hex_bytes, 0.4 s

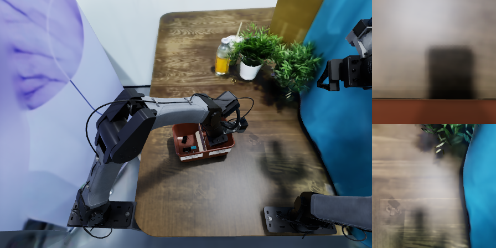R 372 345 338, 1 87 49, 100 0 -3, 91. L 103 647 343, 27 96 5, 18 0 -98, 15. Camera 667, -4 84 55, 100 4 0

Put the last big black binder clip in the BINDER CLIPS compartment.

8008008008008008000087F581C7FD7FE83F802B0C
